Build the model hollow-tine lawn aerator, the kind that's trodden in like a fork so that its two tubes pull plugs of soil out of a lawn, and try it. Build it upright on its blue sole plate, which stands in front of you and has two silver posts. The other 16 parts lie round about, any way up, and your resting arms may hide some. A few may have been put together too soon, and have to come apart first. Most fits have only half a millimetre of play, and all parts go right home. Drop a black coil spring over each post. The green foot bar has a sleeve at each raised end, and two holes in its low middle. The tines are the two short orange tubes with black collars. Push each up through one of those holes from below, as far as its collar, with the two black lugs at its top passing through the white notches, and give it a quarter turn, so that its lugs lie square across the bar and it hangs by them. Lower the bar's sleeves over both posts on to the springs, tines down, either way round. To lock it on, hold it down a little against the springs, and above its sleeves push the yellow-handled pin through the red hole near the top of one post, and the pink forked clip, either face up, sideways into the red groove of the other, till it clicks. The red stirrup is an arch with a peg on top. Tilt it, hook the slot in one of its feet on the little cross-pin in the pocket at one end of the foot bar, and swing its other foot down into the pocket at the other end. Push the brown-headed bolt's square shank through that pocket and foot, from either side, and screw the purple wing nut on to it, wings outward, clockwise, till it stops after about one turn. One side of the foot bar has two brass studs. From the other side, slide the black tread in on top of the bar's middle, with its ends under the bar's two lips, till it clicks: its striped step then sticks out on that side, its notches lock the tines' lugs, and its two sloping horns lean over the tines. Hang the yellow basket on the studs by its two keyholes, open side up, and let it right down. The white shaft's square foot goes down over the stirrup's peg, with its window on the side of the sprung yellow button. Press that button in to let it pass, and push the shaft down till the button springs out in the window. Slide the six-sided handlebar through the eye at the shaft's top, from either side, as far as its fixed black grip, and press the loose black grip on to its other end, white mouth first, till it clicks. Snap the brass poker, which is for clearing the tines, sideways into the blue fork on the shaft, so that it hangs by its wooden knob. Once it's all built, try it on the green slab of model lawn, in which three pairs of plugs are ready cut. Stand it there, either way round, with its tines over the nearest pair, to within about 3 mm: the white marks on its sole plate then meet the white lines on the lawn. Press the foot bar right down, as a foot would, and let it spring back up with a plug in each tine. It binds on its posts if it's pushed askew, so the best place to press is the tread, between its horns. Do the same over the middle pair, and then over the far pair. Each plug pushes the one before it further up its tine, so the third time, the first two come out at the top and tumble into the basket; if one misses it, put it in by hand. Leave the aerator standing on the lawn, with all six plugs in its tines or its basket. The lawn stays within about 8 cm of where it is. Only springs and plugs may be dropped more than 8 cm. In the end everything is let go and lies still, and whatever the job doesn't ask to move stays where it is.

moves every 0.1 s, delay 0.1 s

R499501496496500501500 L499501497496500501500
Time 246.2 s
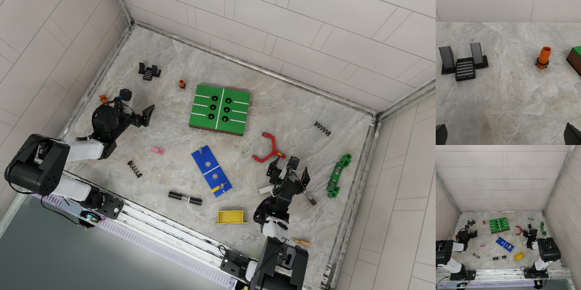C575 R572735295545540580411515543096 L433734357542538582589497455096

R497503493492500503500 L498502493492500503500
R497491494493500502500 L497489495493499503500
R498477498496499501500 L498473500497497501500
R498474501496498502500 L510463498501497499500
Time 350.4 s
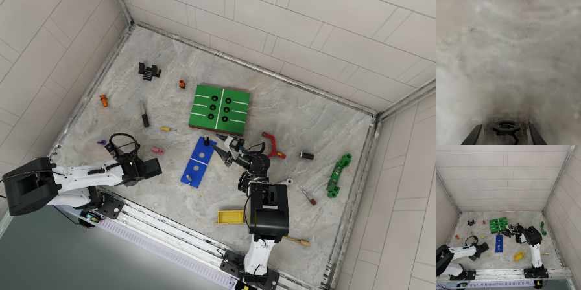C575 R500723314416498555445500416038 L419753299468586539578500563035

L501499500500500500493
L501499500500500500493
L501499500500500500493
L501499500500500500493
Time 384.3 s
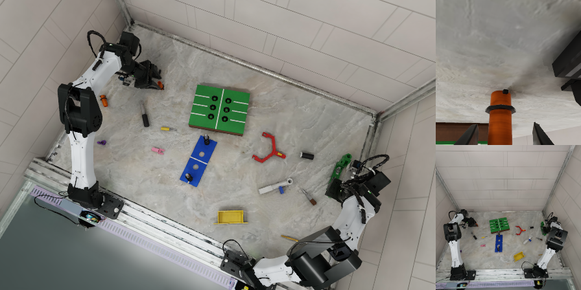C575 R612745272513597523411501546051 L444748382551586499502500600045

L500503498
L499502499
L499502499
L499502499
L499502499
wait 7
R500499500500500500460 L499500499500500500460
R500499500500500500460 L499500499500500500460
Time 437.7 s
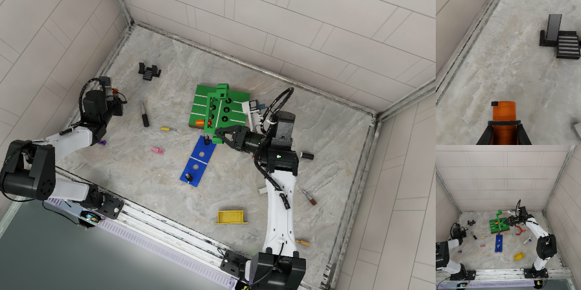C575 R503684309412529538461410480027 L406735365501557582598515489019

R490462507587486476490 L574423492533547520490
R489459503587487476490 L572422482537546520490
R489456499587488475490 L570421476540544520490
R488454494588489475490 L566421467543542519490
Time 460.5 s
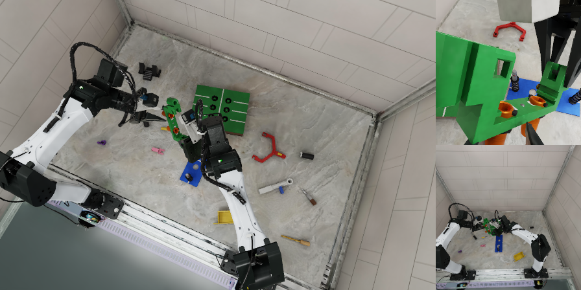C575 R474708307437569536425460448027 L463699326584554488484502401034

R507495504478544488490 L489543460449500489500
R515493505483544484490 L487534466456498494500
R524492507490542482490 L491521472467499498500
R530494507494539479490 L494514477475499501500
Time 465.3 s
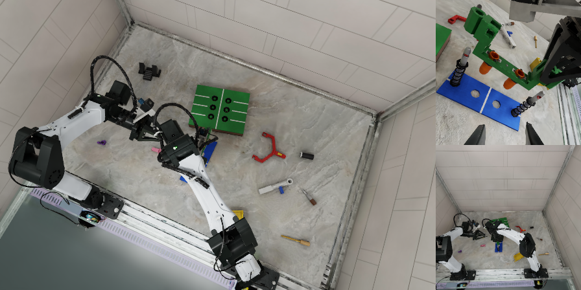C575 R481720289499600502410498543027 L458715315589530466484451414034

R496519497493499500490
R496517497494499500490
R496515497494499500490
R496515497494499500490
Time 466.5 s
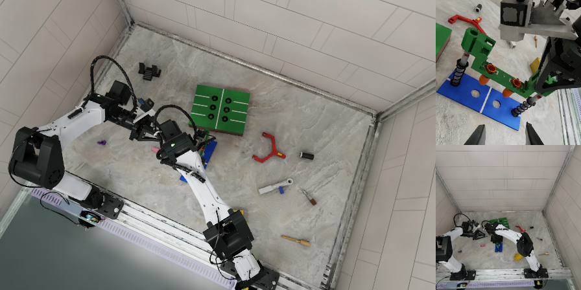C575 R479725288500600496409502542027 L458715315589530466484451414034

hold
R500501500
R498502499500499500490
R498503499
R499504499499499499490
R499504501500500500490
R499504503500501501490
R498505504501501502490
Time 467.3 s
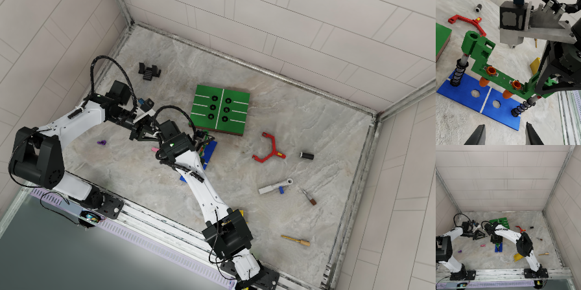C575 R479726288500600495409502541027 L458715315589530466484451414034

R498507505502501502490
R498511505502501502490
R499515503
R499517503
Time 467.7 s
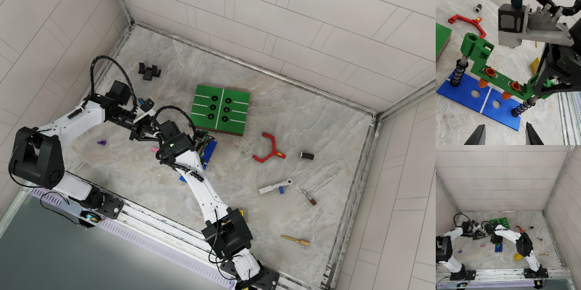C575 R479727288500600495409502541027 L458715315589530466484451414034

R499516504
R500515502
R501516500500501501490
R501511500
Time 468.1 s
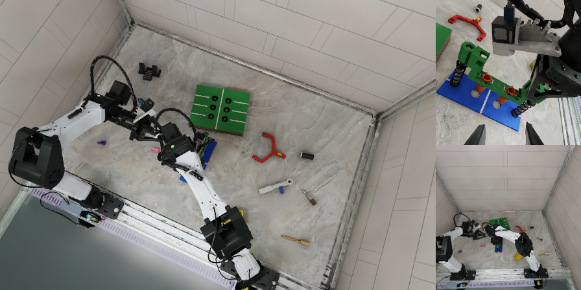C575 R479732288500600495409502541027 L458715315589530466484451414034

R501506501
R502504500
R502504500
R501504500
R501504500
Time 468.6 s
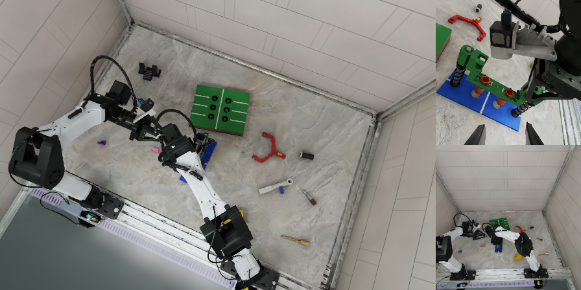C575 R479733288499600495409502541027 L458715315589530466484451414033

R501503500
hold
hold
hold
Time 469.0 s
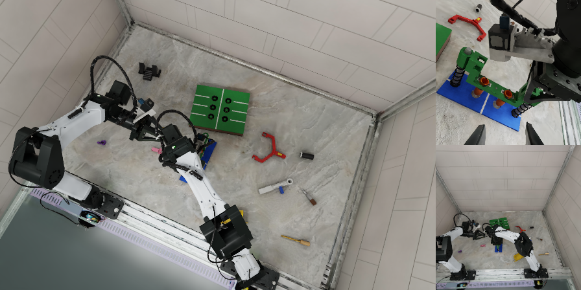C575 R479734288499600495409501541027 L458715315589530466484451414033

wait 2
R500498499
R500498500
R500498500500500500515
R501498500500500500515
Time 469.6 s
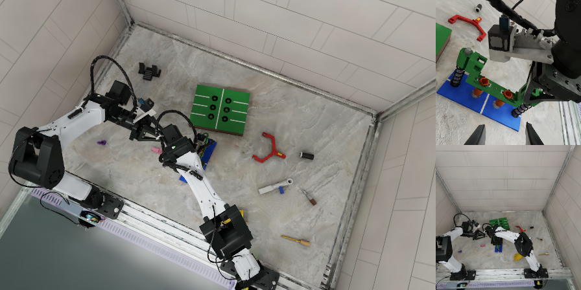C575 R479734288499600495409501541027 L458715315589530466484451414033

R501498500500500500513
R501498500
R501498500
R501498500
hold
R501498500
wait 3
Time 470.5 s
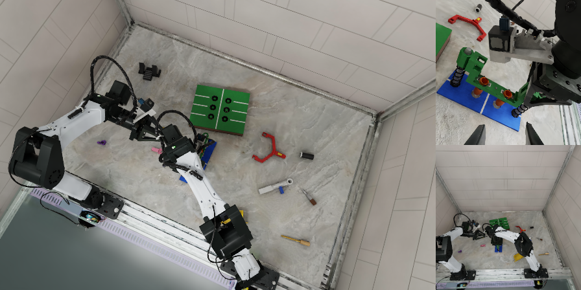C575 R478734288499600494409501541040 L458715315589530466484451414033

hold
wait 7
R502489497499500499500 L504507505506499500500
R504477494497499498500 L508513511511499499500
R503470504501496502513 L511523510514499500500
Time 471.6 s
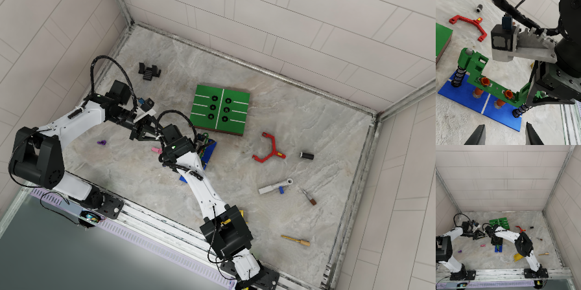C575 R479732288499600494409501541040 L459716316589531467484453413033

R502469514504494507513 L512530507514499501500
R506479521507491512518 L511532503513498501500
R507486525509489517512 L511531503512498501500
R503495522510486518506 L510527503512497500500
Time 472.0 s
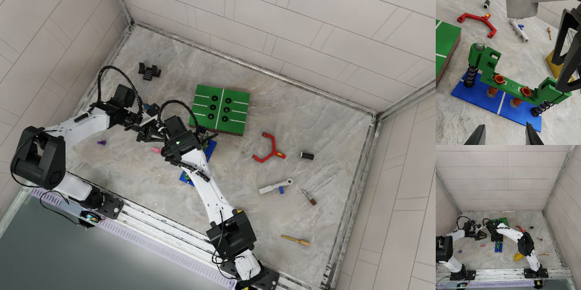C575 R481723293493600500408493538060 L462724316589535471485463408033

R498502517510484518500 L510523504512497499500
R491507514511482518500 L509520503511497499500
R488508513511482518500 L508517503511497499500
R488506514513482518500 L508514503510496498500
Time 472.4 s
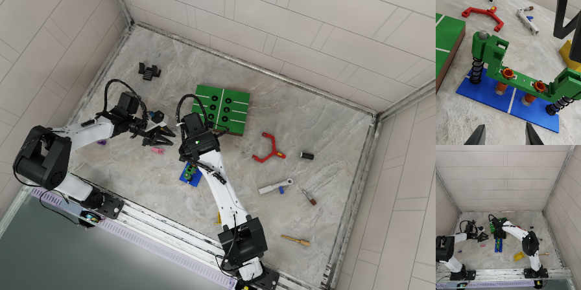C575 R485722296479597506406478527064 L465730316590537476486472405033

R488503515515482518500 L507512501510496498500
R489501514518481518500 L507510501509496497500
R489500514519480518500 L507508501509496497500
R490499513520480517500 L506506502509496496500
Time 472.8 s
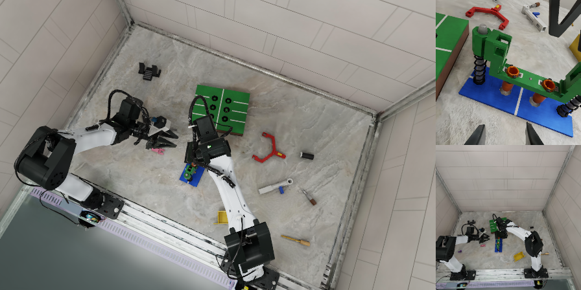C575 R485724298464593512408463511064 L467734315591538481488479403033

R490498512521480517500 L506506501509496496500
R491497509522481515500 L506504500509496496500
R492495507522481515500 L506502500510496496500
R492493507523481514500 L505499500510496495495
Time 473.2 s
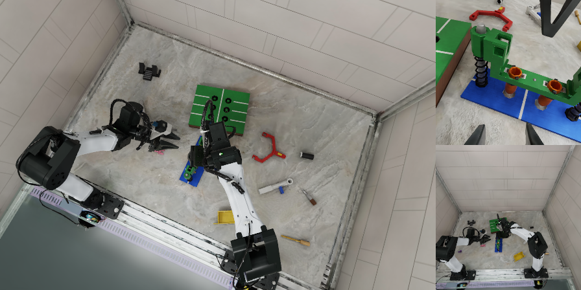C575 R486724299451585520413452491064 L468736314592536485490486402033

R493493507524481514500 L505498500510495494495
R493493505524482513500 L505496499510495494500
R494492503525482512500 L505495498509495493500
R494490501526482511500 L506494499510495492500
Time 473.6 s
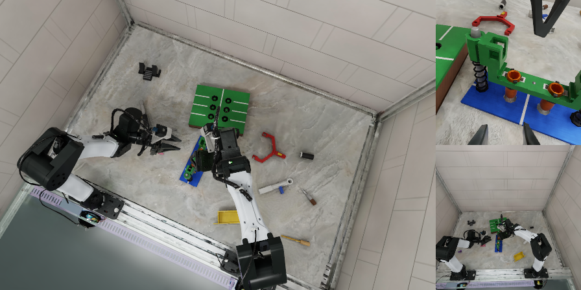C575 R487724298441576526420447471064 L470736313594533490492493401029

R495489500528481511500 L507495500509494492500
R495488498529481511500 L509499499508495493500
R496488496529481510500 L511502499507495494500
R496487494531481510500 L513508500506496495500
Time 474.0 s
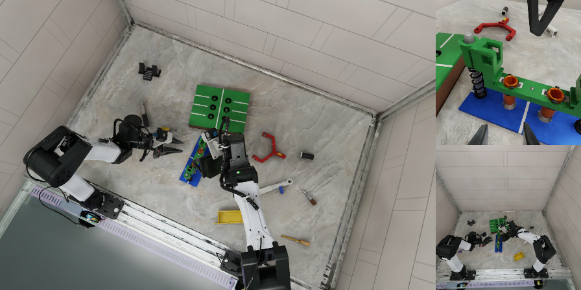C575 R489723296432565533429450451064 L472737311596529494494498400029

R496485492533481509500 L513513500504497497500
R497485488536480508500 L513514501503497497500
R498484486538480508500 L514511502504497497500
R499485484538481507500 L515508504504497497500
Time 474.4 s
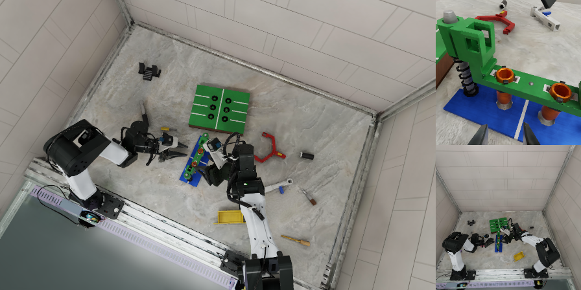C575 R491722293424553538439462431064 L476745308595530494495497400029

R499487482538482506500 L516507504504497497500
R498489482536484504500 L516504503503498497500
R496490483535485503500 L516504501503499498500
R494495486530487502500 L511499502503499498500
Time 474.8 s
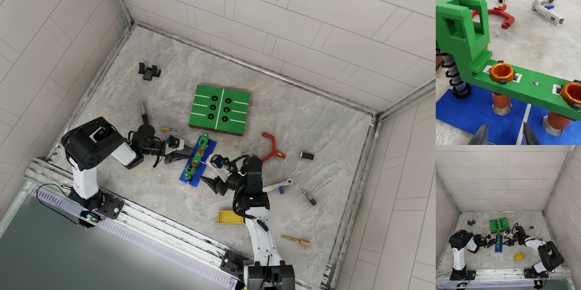C575 R492721287418539542449483416064 L480749308595530493494496400029

R493500488526489502500 L506497503503498498500
R490506492519492502500 L501496504503497498500
R487512496513494503500 L500497504503497498500
R484517498508495503500 L500497503503498498500
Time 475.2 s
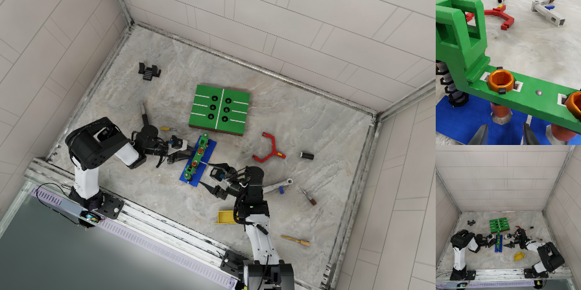C575 R492722284415530544454500411064 L482749308595530493494497400029

R482519498504495503500 L500497502502498498500
R483518496501496502500 L500498501
R486517494500496502500
R490513494499497502500
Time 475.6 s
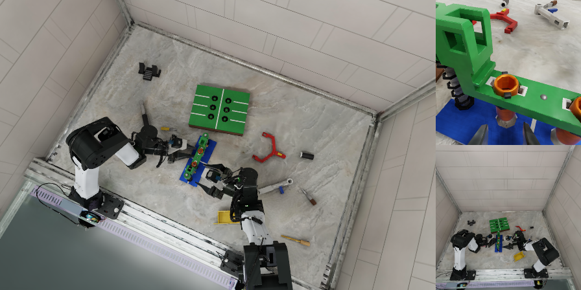C575 R488727284414528542457502410064 L483749309596528496496499400029

R493510494499498502500 L499501499
R495507495
R496506494
R496507493499497501500
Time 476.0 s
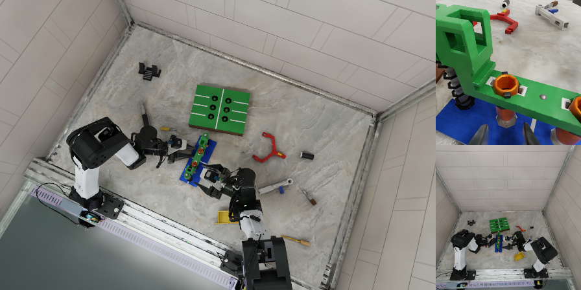C575 R487728284414528542457502410064 L482748309596528496496499400029

R496508493499497501500
R496507494
R496504495
R497499497
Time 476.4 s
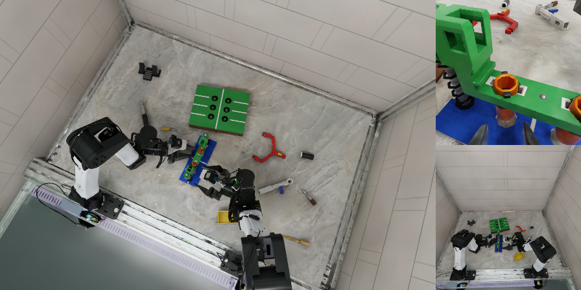C575 R486731283413529541458501409064 L482749309596528496496499400029

R498497498
R499498499
hold
hold
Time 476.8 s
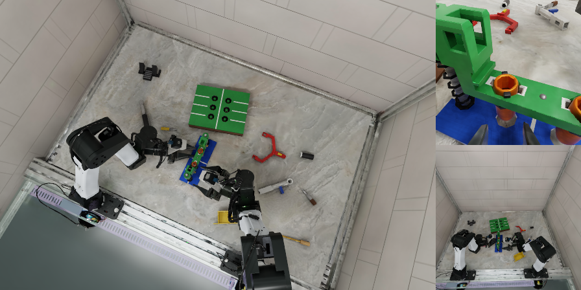C575 R486730283412527540459501409064 L482749309596528496496499400029

hold
hold
R496500506501502500500
R491500512502504500500
R485503513501503500500
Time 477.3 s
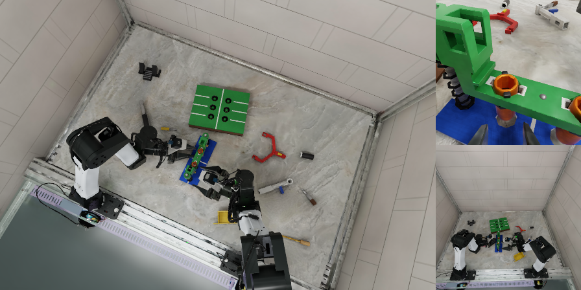C575 R485730283412527539460501409064 L482749309596528496496499400029

R483505514501503499500
R486502516502503499500
R489500516503503499500
R491499514503503499500
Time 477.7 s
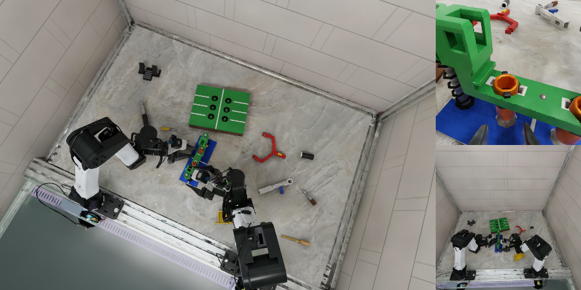C575 R479733283411528537461499408064 L482749309596528496496499400029

R492501512502502499500
R495500510
R498499510502503500500
R500498509502503500500
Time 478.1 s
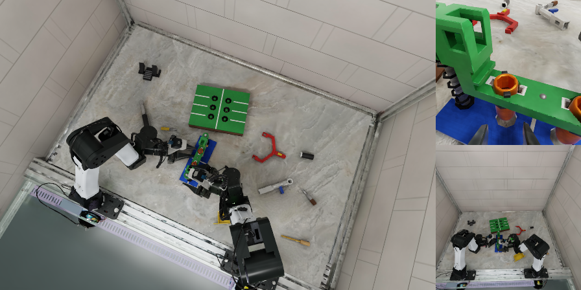C575 R476734284411528537461499408064 L482749309596528496496499400029

R501498509502503499500
R501498508502503499500
R501498508502503499500
R501498507
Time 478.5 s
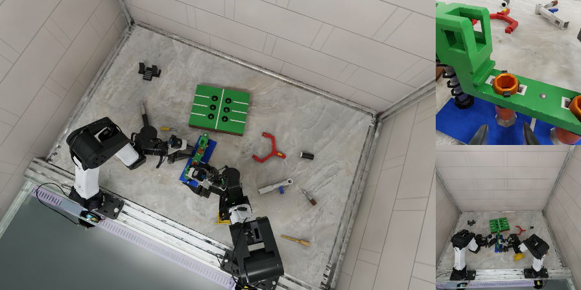C575 R476734285412528538460500408064 L482749309596528496496499400029

R500499505
R500499503
hold
hold
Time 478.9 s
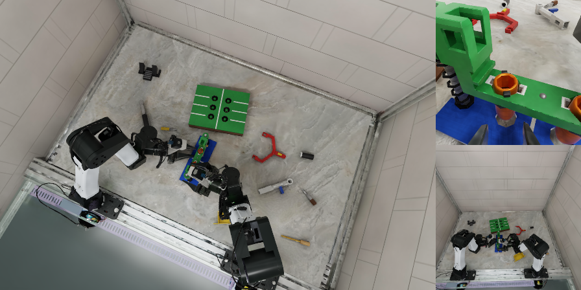C575 R476733287413528540459501409064 L482749309596528496496499400029

hold
R500500500500499500460
R500500500500499500460
R500500500500499500460
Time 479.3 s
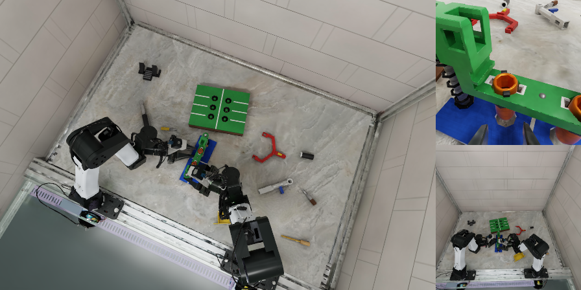C575 R476733287413528540459501409046 L482749309596528496496499400029

R500500499500499500460
R500500499500499500460
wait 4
L502500500500499500500
L504500501499497501500
L507501501500498500500
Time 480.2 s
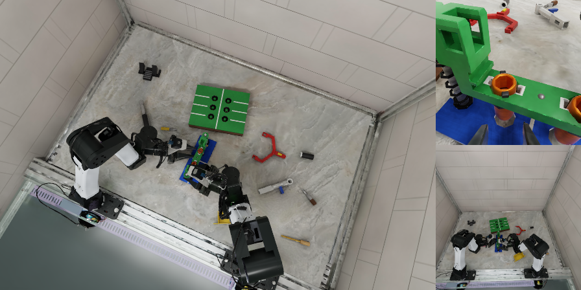C575 R476733287413528540459501409047 L483749308596528496496499400029

L509502503
L510502505
L513499507502499498500
L514497508503499498500
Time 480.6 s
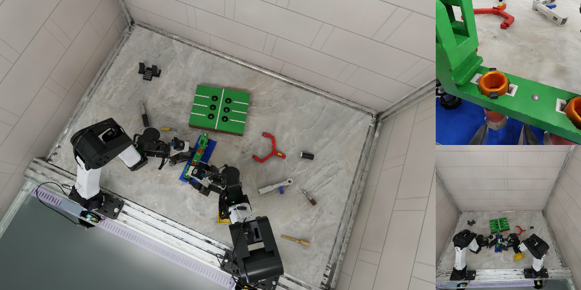C575 R476733287413528540459501409047 L484751306595530494495497400029

L513497508503499498500
L510497507503499498500
L508498506
L507498506
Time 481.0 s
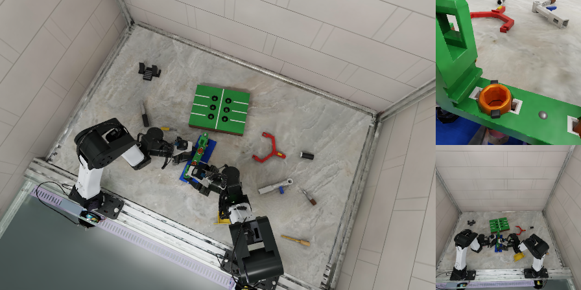C575 R476733287413528540459501409047 L487751307596528494494498400029

L505498505
L504498506
L504498506
L504498506
L504498506
L503498505
L503498505
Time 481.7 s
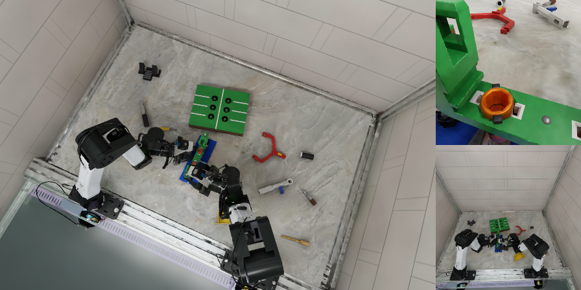C575 R476733287412528540459501409047 L488751307596528494494499400029

L503498504
L502498503
L502498502
L501498501
